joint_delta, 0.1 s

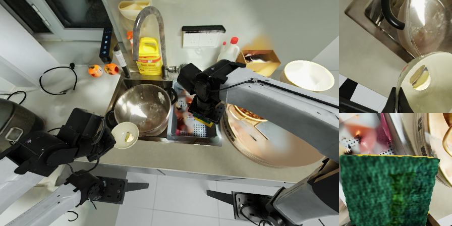R joints 43 108 92 -71 15 68, 297 -92 126, 21 -16 -97, -44 -90 5, 68. L joints -20 45 35 -60 -5 -61, 163 267 97, 34 -3 -94, 62 -75 25, 5. Camera 47 3 578, 48 9 -87, 10 -99 -5

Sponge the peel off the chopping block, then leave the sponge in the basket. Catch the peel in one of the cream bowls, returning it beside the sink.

R486536505572486408487 L701457492485577671495
